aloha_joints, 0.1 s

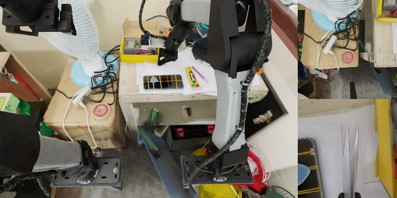R joints 13 123 97 -58 -22 -71, 410 -43 50, 1 39 -92, 100 -9 -3, 12. L joints 12 77 98 -83 5 10, 279 241 293, 45 1 -89, 0 -100 -1, 93. Camera -86 8 550, 53 0 -85, -1 -100 -1
[0.204, 1.352, 1.702, -1.456, 0.088, 0.182, 1.00, 0.219, 2.151, 1.690, -1.012, -0.388, -1.232, 0.13]

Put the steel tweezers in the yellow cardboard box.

[0.204, 1.352, 1.702, -1.456, 0.088, 0.182, 1.00, 0.282, 2.148, 1.842, -1.055, -0.363, -1.208, 0.08]
